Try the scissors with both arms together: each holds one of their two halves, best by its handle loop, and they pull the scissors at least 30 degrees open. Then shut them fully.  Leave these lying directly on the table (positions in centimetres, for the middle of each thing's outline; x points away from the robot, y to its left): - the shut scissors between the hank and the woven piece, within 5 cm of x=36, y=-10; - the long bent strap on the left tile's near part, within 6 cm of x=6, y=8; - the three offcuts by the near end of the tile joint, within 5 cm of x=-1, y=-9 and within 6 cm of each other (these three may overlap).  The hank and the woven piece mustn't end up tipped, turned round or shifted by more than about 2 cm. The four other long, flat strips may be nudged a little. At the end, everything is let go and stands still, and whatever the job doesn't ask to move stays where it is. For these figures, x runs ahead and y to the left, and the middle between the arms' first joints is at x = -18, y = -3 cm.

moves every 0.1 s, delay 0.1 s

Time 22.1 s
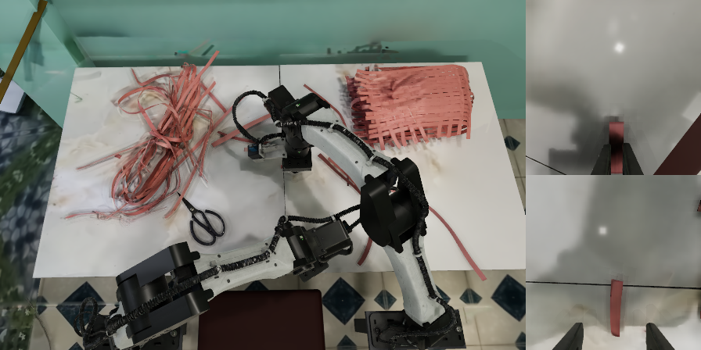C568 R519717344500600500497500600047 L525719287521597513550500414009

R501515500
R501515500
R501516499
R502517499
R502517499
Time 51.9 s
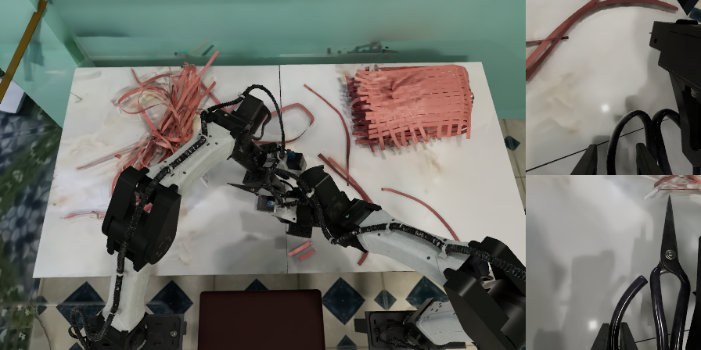C568 R505707310437574523516483597009 L513704326565571473469492405028

L499502502501500501494
L499502502501500501494
L499502502501500501494
L499501502501500501494
L499501502501500501494
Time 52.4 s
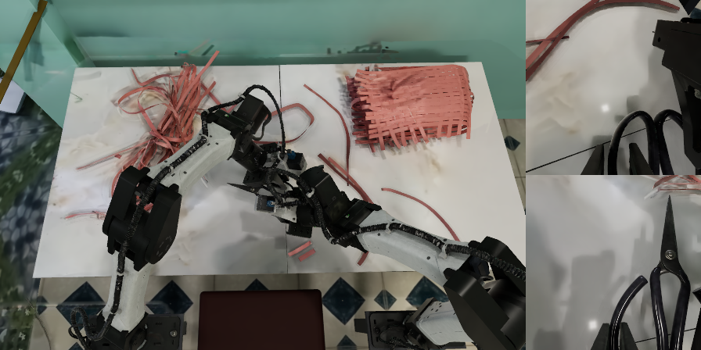C568 R505707310437574523516483597009 L513704326565571473469492405016

L499501502501500501494
L499500502501500501495
L499500502501500501495
L499500502501500500495
L500500502501500500495
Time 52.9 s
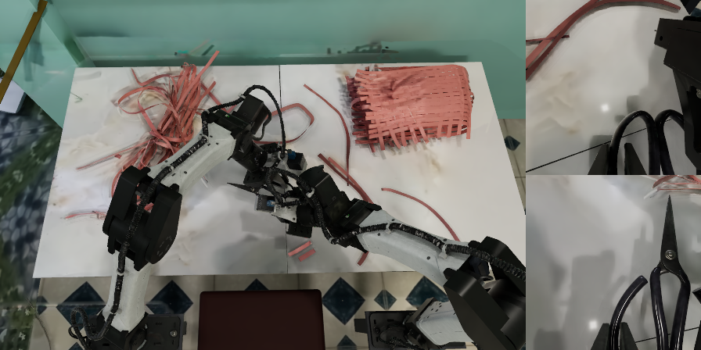C568 R505707310437574523517484597009 L513705326565572473469492405012

L499500502501500500507
hold
hold
hold
R496497496501505502492 L499493506502494498500
R493495494502512504492 L498486511504488496500
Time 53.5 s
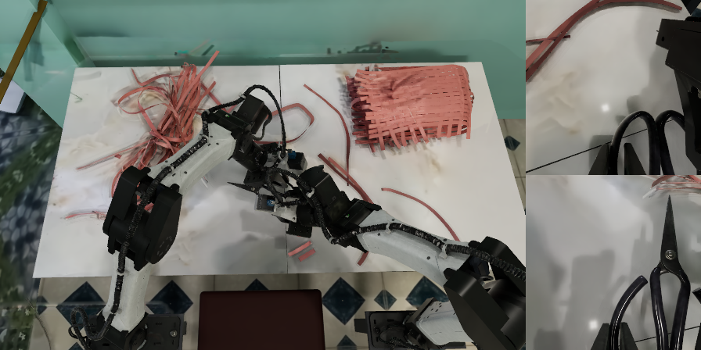C568 R505707310438575524519484597009 L513705326565571474471492405011

R490494493502519506492 L496482514503481495500
R487490493504524508492 L494477520504475494500
R487487498504526509492 L494473527506473493500
R488485502504527510492 L494471531506473492500
R493488505504522509492 L497477527506479493500
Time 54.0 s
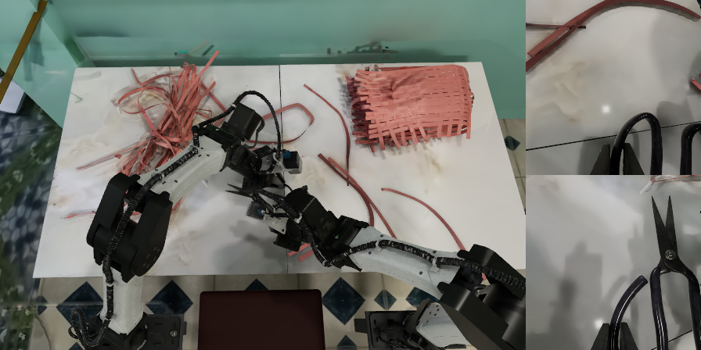C568 R500708306444574536538484591009 L511705328570570487491490401010

R497491506504516508492 L499483522505485495500
R499494506503511506492 L500487517504490496500
R498495505503508505492 L498490514503492498500
R498497503503506504492 L497494511503493498500
R497499502503505504492 L496497509502494499500
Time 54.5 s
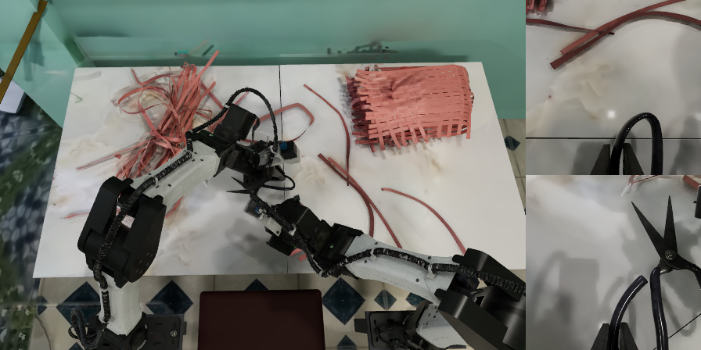C568 R500708306447573543549485586009 L512704331573568495502491400010

R497499502503504504492 L496497508502495499500
R497498503503504504492 L495495508502495499507
R498498503503503503492 L495495507502495499500
R498498502503503503492 L495495507502496499500
R498497502504502503492 L495495507502496500500
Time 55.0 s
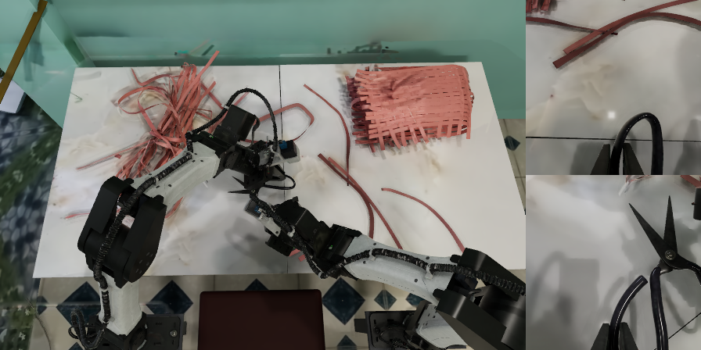C568 R500709306447573543550485585009 L512705331573568496503490401010

R498497503504502503492 L495495507502496500500
R498497503504502503492 L495495506502496500500
R498496503503501503492 L495495506503497500500
R498496503503501502492 L496494505503498500500
R498496503 L497495505
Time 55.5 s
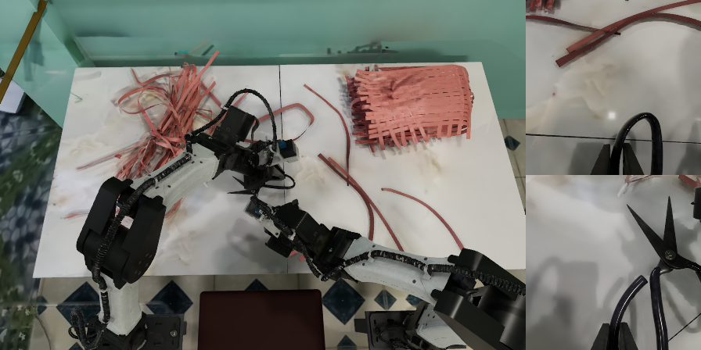C568 R499709306447571546552484584009 L511704332574568498506491401010

R499497502 L498496504
L499499502
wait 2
R505499502499494499492 L501501497501507501500
R508499503499488498492 L504501493501513502500
R510499503499481497492 L506502489501519503500
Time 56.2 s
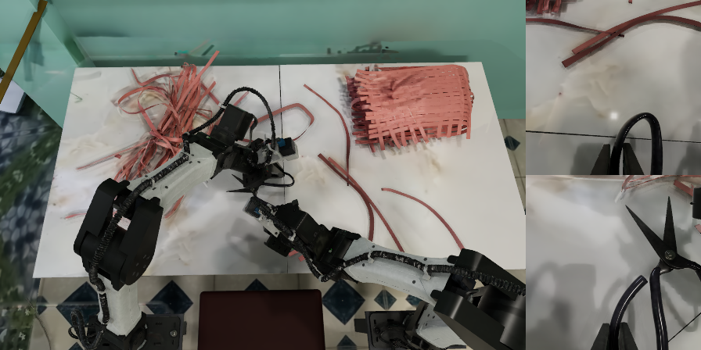C568 R499708308445570546549482585009 L511703333573568498504493400010

R513499502498478496492 L508505485500523503500
R514501498496477495492 L508508479497524503500
R513502494494478494492 L507510475496523503500
R512502492493479494492 L506510473495522503500
R510502489493484495492 L504510476494517502500
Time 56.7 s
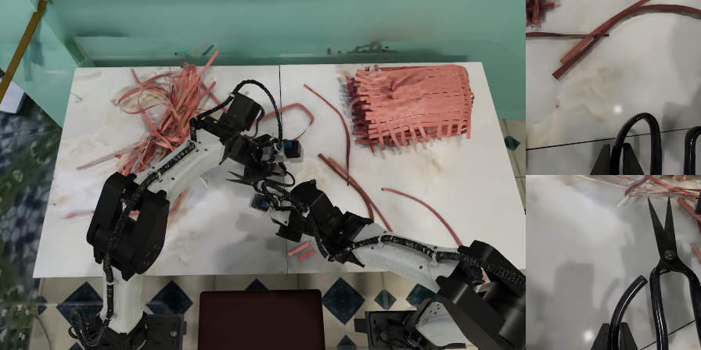C568 R503706313439569537531477592009 L512702332569572488485498401010

R509503490492485495492 L504511476494516502500
R510503490492485495492 L504511475493516502500
R510503492491485495492 L504510477494517502500
R509504491491488496492 L504511479494514501500
R506506489491490497492 L503512480493510501500
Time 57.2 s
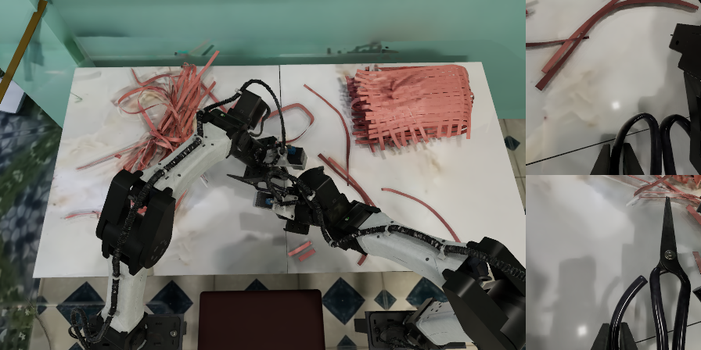C568 R505705314437571531519476595009 L513702330565573481472500404010

R505507487491492497492 L502513480492508501500
R504507488492493497492 L502513481492507501500
R504507488492494497492 L502513481492507501500
R504507488492494497492 L502513481492507501500
R504506489493494497492 L502511482492506501500
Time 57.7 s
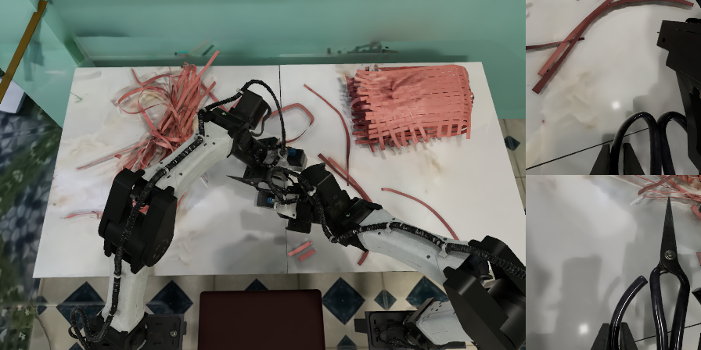C568 R505706313437573526516480597009 L513703329565573477469498405011

R503503491495495498492 L501507484493504501500
R501501494497496499492 L500504487495503502500
R500500497 L499501490496502501500
L499501493497501501500
L500500495
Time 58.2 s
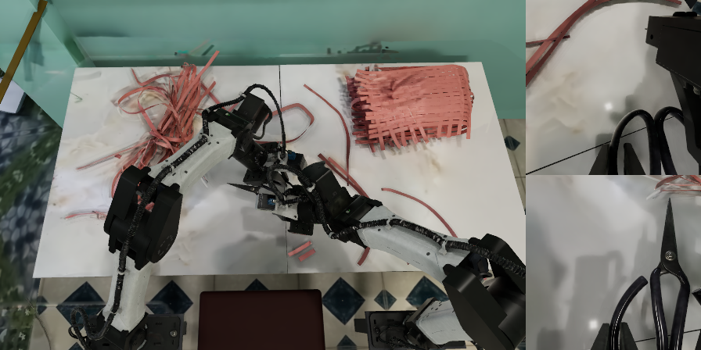C568 R505707311436575519512485598009 L513705326563572473466494406011

L501500496498500500507
R501500502 L501500497
R501500502 L501500497
R501500503 L501500497
R501499503 L501500498
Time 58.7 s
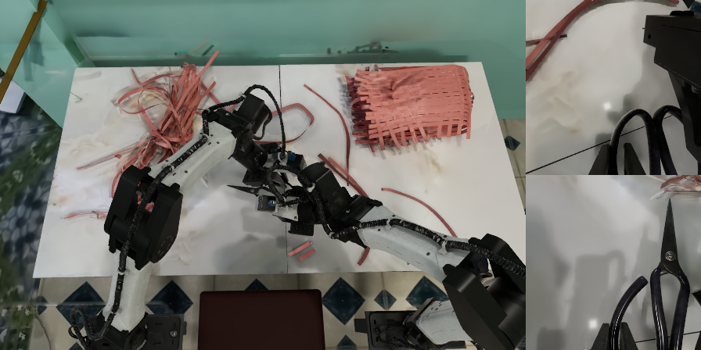C568 R505707310437575519511484598009 L513705326563573473466494406012

R501499503 L501500498
R501499503 L501500498
R501499503 L501500498
R500499503 L501500498
R500499502 L501500498
R500499503 L501500498
R500499502 L501500498
R500499502 L501500498
L501500498499500500516
L501500498499500500516
L501500499500500500510
L501499502
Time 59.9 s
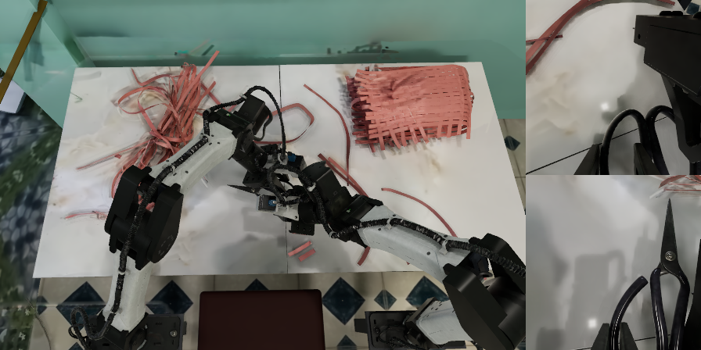C568 R506707311437575519511484598008 L513705325563572471466492406026

L501499502
L500500502
R497499498500503501492 L495492503
R496500496500505501492 L489485505
R497500497500505501492 L480474507
R499500498500504501492 L472462510
R502501499500503501492 L476463511
R504503497499503500492 L474465520503492501500
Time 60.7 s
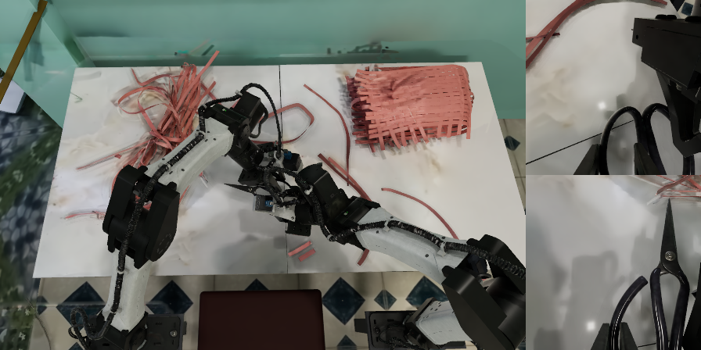C568 R503705311435573523513481597008 L508701326562572469465491407027

R507507493497503498492 L473468527503485503500
R518507495496507498492 L474473540504480506500
R527506498496510499492 L475477552506475507500
R522501499497507501492 L483477547509480506500
R525497504498506502492 L487485546509481506512
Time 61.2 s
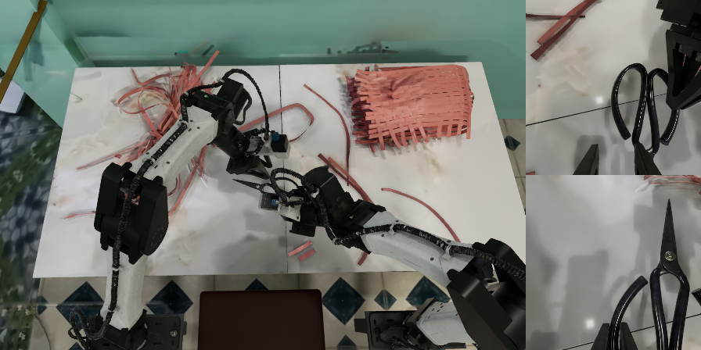C568 R511707313440574529523481595008 L502699334562575477483483403030

R530496505498505502492 L489490550510481506512
R536497505498505502492 L490492556512481505507
R537497503498503503492 L488497562512479506500
R536499499497501502492 L487502565511477507500
R530502495496498502492 L487501562511478506500
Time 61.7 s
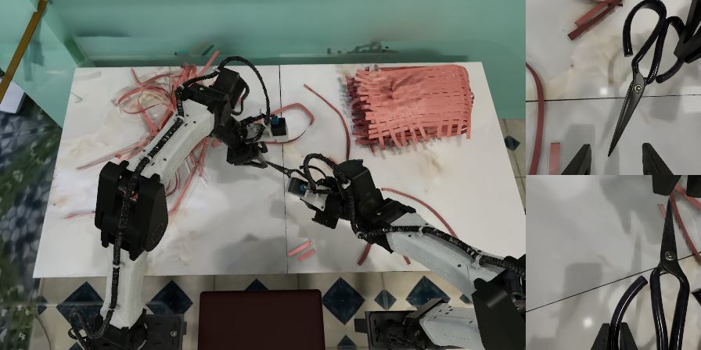C568 R526704320444572540538479590008 L500700343559579486499483401039

R530502494496497502492 L486499565511477506500
R531502493496497502492 L485498570512475507500
R521503489495495502492 L486495562513479506500
R515503488495494502492 L485496561512478506500
R509504486495493503492 L485495558512479506500
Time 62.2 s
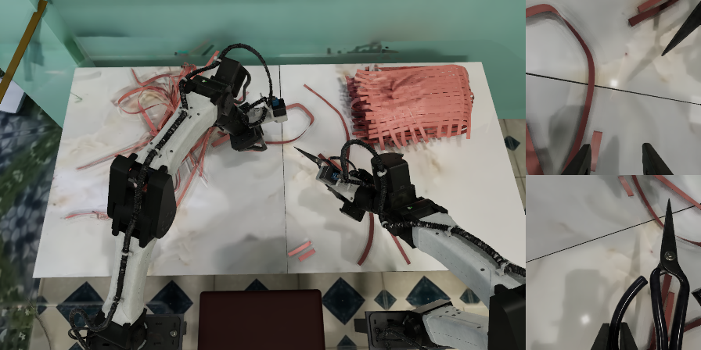C568 R540703324447572545545479587008 L499704355554584498520485403039

R509503487495494503492 L485494561512479505500
R505502487496494503492 L485492551512483504500
R500502485496493503492 L484491546511484504500
R497503484496492503492 L484490543511485504500
R497504484496493503492 L485489544511485504500
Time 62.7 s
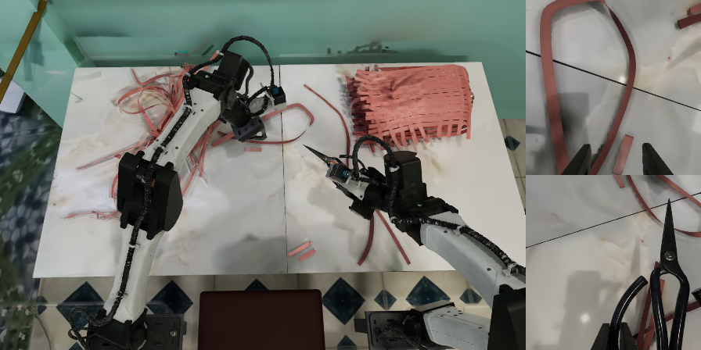C568 R545703325448572546546479586008 L499707366549587508534489407039

R497504484496493503492 L485490540510486504500
R496504484495493503492 L484490537509487504500
R496503485496493503492 L484490535509488503500
R495503486496493503492 L484490534509488503500
R495502486496493503492 L484490534509488503500
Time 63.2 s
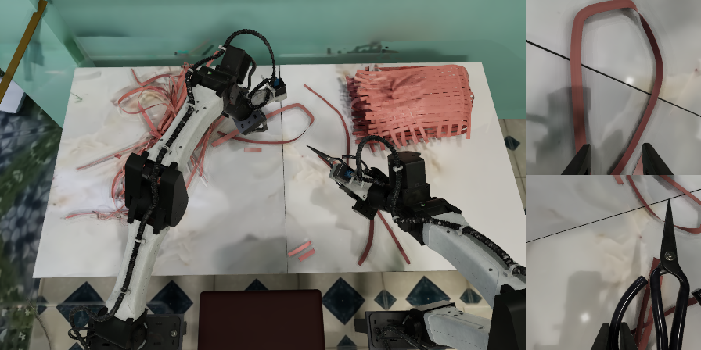C568 R546703325448572546547479586008 L499708370546588512541491409039

R495502486496493503492 L484489532509489503500
R494502485496493503492 L484488529509491503500
R493502485496493503492 L484488526508492502500
R492502485496493503492 L485487525509493502500
R492502486496493503492 L485487525509493502500
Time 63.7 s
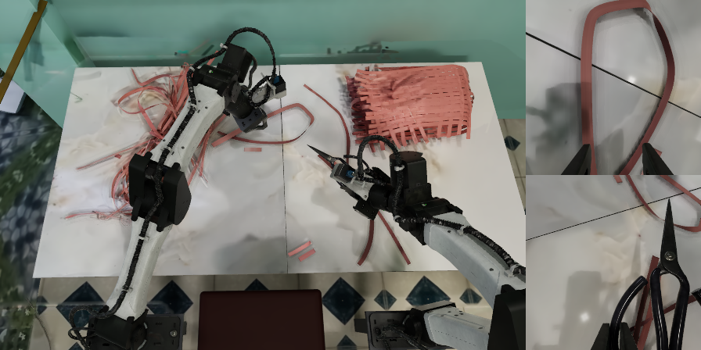C568 R546703325448572546547479586008 L498708372545588513543491410039

R492502486496493503492 L485487525509493502500
R493502487496494503492 L487487524509494501500
R495501490497495502492 L492491518507496500500
R496501493498497502492 L498496511505498500500
R498501496 L503497506504500499500
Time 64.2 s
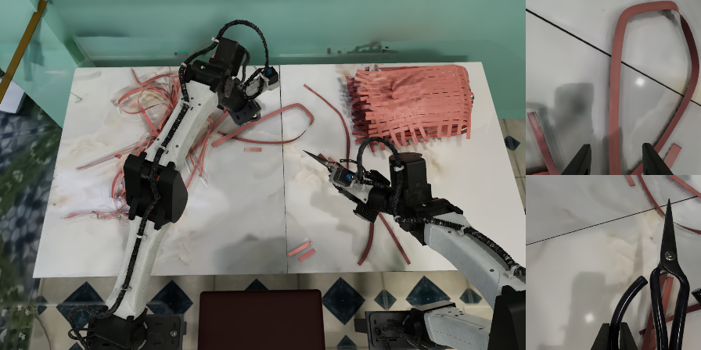C568 R545703322444572541542483589008 L494706377542588521549497413039

L505497503
L504499500
L503498498
L502498497
L501496498
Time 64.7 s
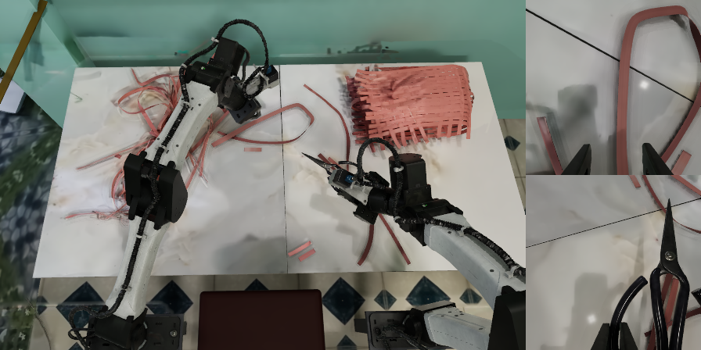C568 R544704321443572540542484589008 L494707379542588523550499413039

L501495498
L501493499
L501492499
L501491500
L501492500
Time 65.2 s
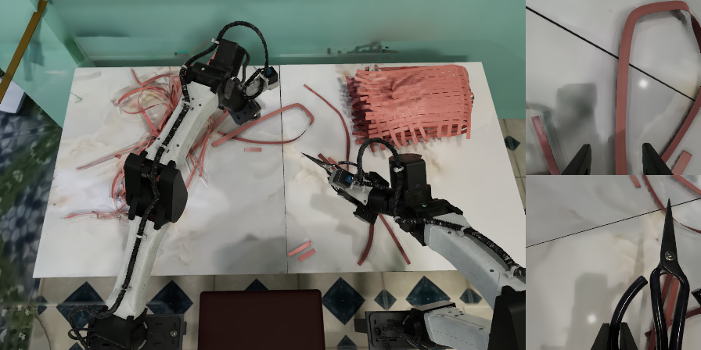C568 R544704321443572540542484589008 L494707378542588522550498413039

L501492500
L501492500
L501492500
L501494500
L501496500
L501497499
hold
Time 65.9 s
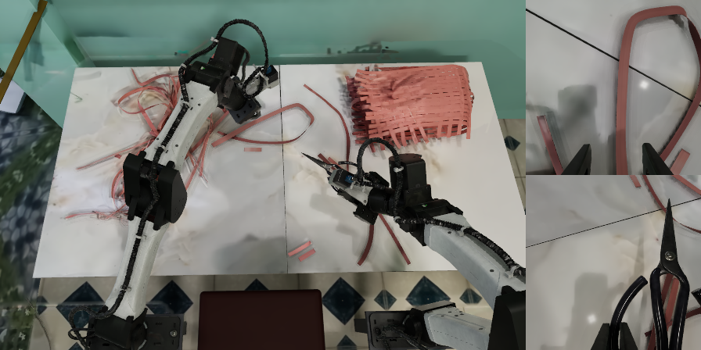C568 R544704321443572540542484589008 L494706379542588523550499413039

hold
hold
hold
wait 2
L501510499
L503518499499501501500
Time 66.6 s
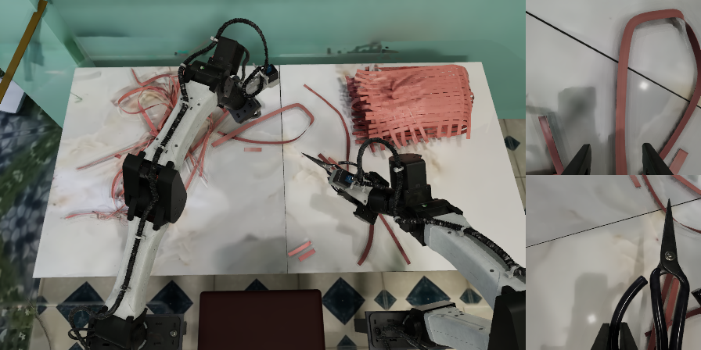C568 R544704321443572540542484589008 L494705378543587523549499413039

L504523499
L506523502501502500500
L506522501
L506515502502503500500
L506508503502503499500
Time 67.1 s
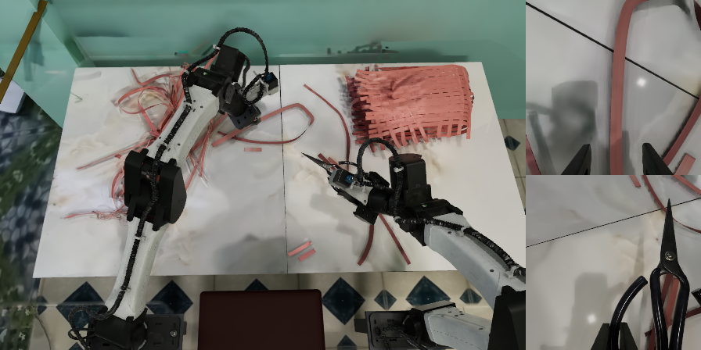C568 R544704321443572540542484589008 L494712377542588521549497413039

L506504504503503499500
L505505503502503500500
L504505503502503500500
L504506502
L504506502
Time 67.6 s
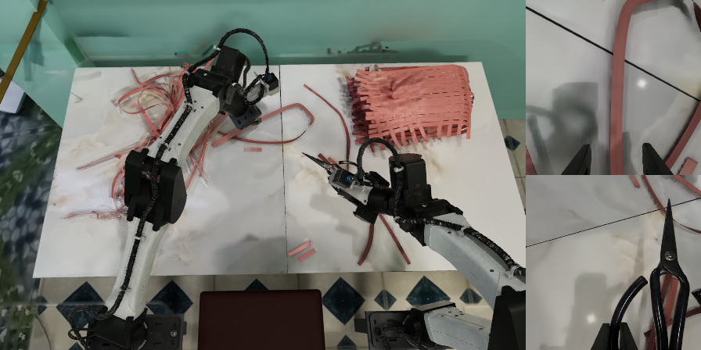C568 R544704321443572540542483589008 L495712377543588521548498412039

L503511502
L503516501
L501519500
L500522498
L499521498
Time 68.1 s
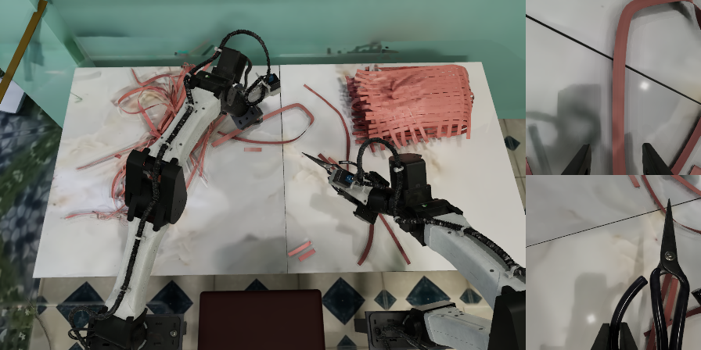C568 R544704321443572540542483589008 L496714378544587523546500411039

L499521498
L499521497
L499520497
L499518498
L499518497
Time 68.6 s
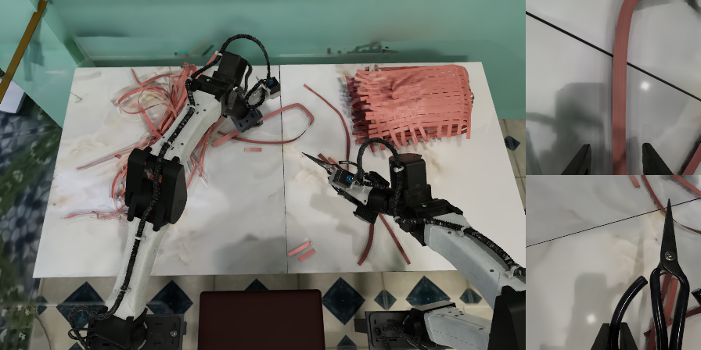C568 R544704321443572540542483589008 L496716379544587523546500411039

L499517497
L499517496497500501500
L499515496497500501500
L499515496497500501500
L499515496497500501500
L499515496497500501500
L499515496497500501500
L499514496497500501500
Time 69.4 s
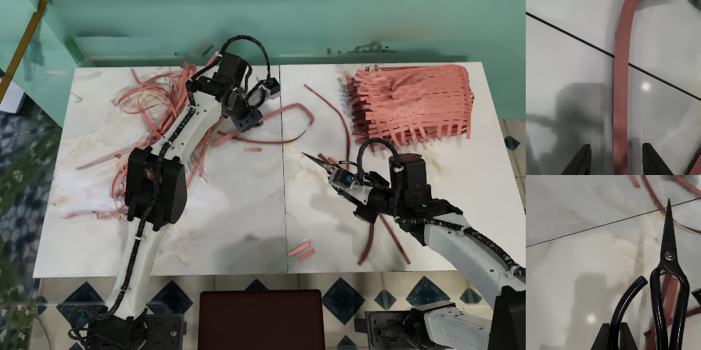C568 R544704321443572540542483589008 L496717379544587523546500411039

L499513497
L499511497
L499510498
L499506498
L500503500
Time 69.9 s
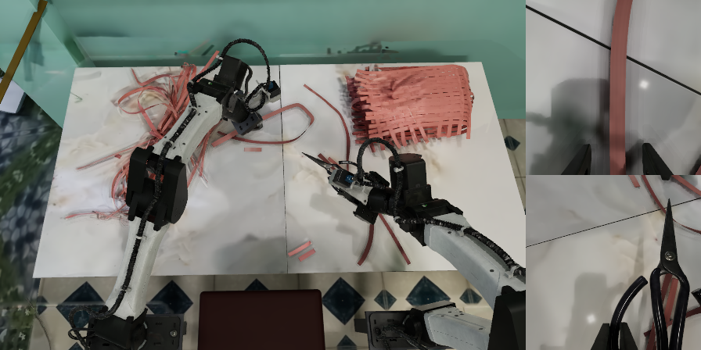C568 R544704321443572540542483589008 L496720378544587522546499411039

L499501500
hold
L500501500500500501495
L500501500500500501495
L499501500500499500490
L499501499499499501490
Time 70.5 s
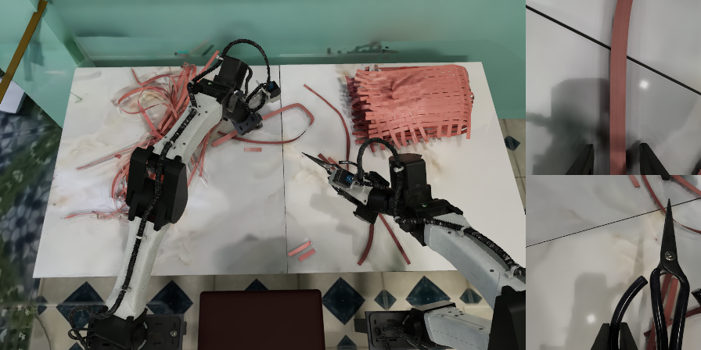C568 R544704321443572540542483589008 L496720378544587522546499411029

L499501499499499501490
L499501499499499501490
L499501499499500501490
L499501499499499501490
L499501498499499501492
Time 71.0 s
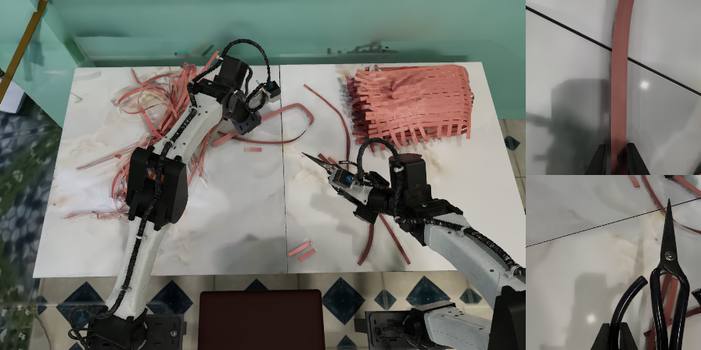C568 R544704321443572540542483589008 L496720379544587522546499411012

L499501497499500501494
L499501497499500501495
L499501498499500501495
L499501498499499501495
L500486496502500497505
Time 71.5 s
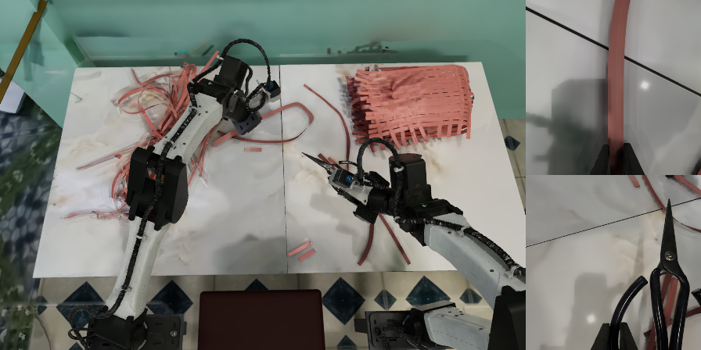C568 R544704321443572540542483589008 L496720379544587522546500411010

L501471494504500493500
L504472489503500494500
L508472490504500494500
L509463498505499494500
L509453501506500494500
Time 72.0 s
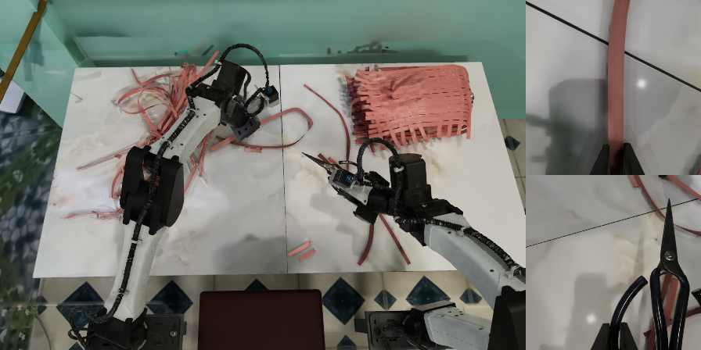C568 R544704321443572540542483589008 L495720373544587520546497411010

L507453505506500494500
L504454507506499494500
L504454509507499494500
L504454510508499494500
L505455510508499494500
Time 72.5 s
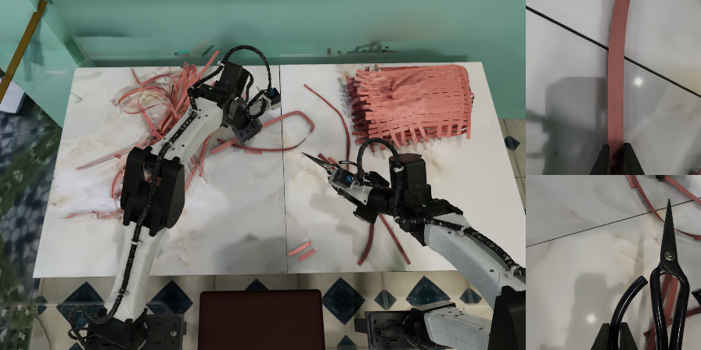C568 R544704321443572540542483589008 L496719372544588518546496411010

L505455511508499494500
L505447510508500494500
L504444508507501495500
L499445500504501497500
L495453490
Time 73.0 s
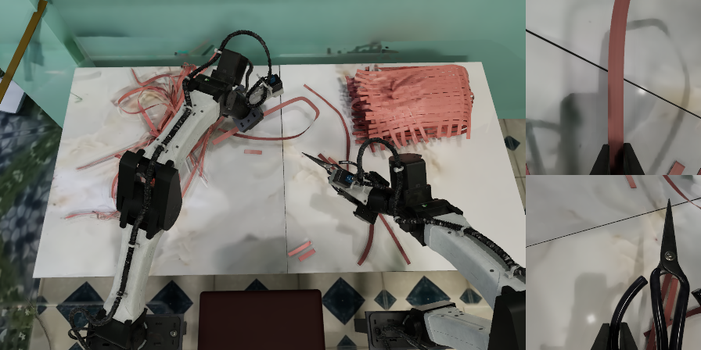C568 R544704321443572540542483589008 L498702375548584526546501411010

L492462483498501501500
L488471473497502502500
L485476466498502502500
L482481459498502502500
L481491457499502501500
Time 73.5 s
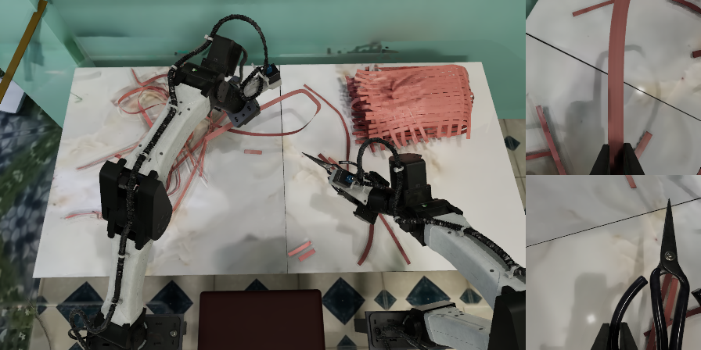C568 R544704321443572540542483589008 L494690365547585523546498411010

L482498460500503501500
L483504462502503501500
L491504480504503500500
L491503480505503499500
L489502479506503499500
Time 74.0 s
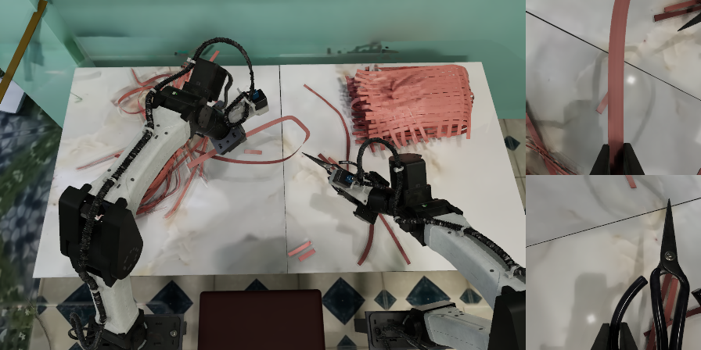C568 R544704321443572540542483589008 L487688349546587520546496411010

L485505467504503500500
L490501479505504500500
L491500480505504500500
L489504477505503500500
L485509465503503501500
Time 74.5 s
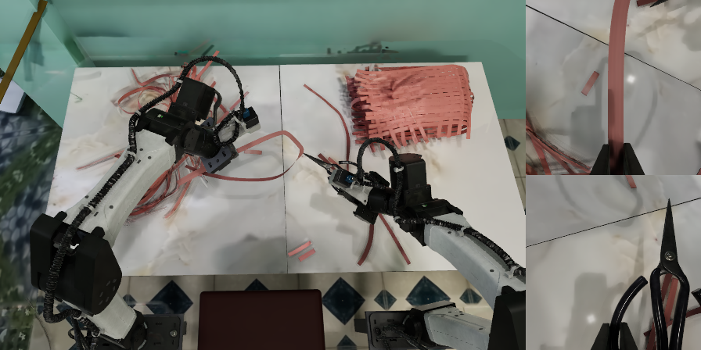C568 R544704321443572540542483589008 L482688336546587519544496410010

L488506476503503500500
R496497505 L489506479504503500500
R492494511500501501492 L488512476504503500500
R489491516501502501492 L485519465502504501500
R490491517 L489514477502503501500
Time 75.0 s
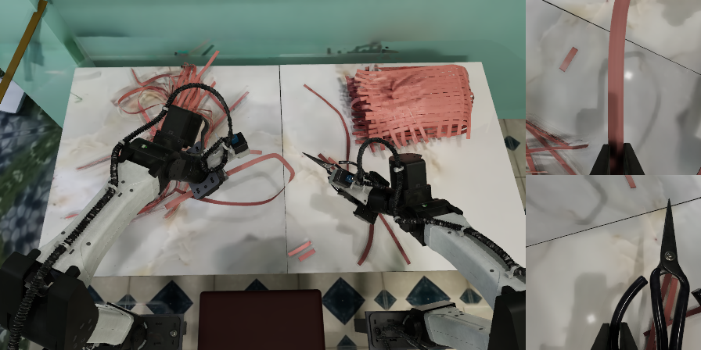C568 R544703322443572541543483589008 L476690321546587518543496410010

R478489517 L492519484504503500500
R467488517500503501492 L492530485503503500500
R458486519500504502492 L489542478502503501500
R456488523501505503492 L492542486503504501500
R457493525501507503492 L496540496505504500500
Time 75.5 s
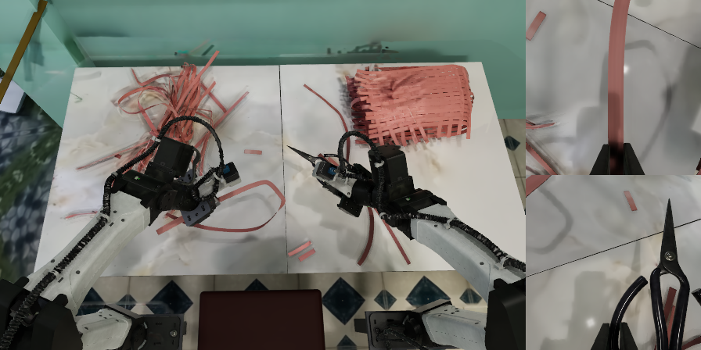C568 R532700326442571540542483589008 L472699311545588516542495409010

R458496526501507502492 L499539503505503500500
R466497536502507502492 L499536505505503500500
R474495547503507503492 L499534506503503500500
R480495555503507503492 L499533505502503501500
R485496544503506502492 L499527504502503501500
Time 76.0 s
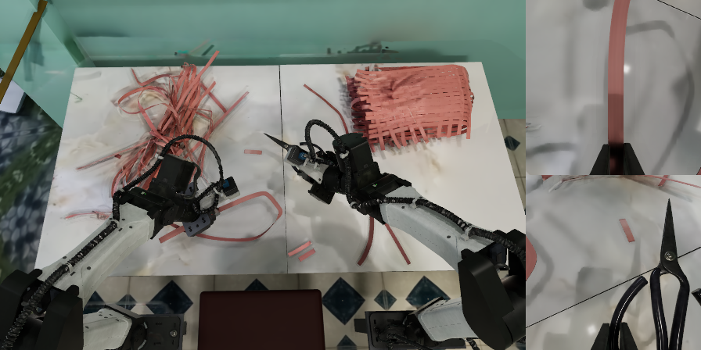C568 R519700336443570542545484588008 L472709311545587518541497409010

R489497545502505502492 L498525502502503501500
R492500547502505502492 L498524502
R491502554501505502492 L498525500
R493504542500504502492 L497524499
R492511538500503502492 L497522498
